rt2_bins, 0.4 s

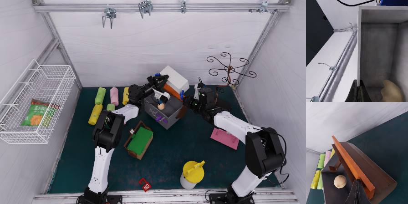R 476 -125 186, 78 42 -47, 5 -78 -62, 0. L 513 -18 318, 37 -84 38, 29 -29 -91, 3. Camera -133 63 875, 65 -1 -76, -2 -100 0

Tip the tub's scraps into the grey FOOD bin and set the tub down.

0 128 128 128 128 128 128 255 130 128 121 128 130 128 255
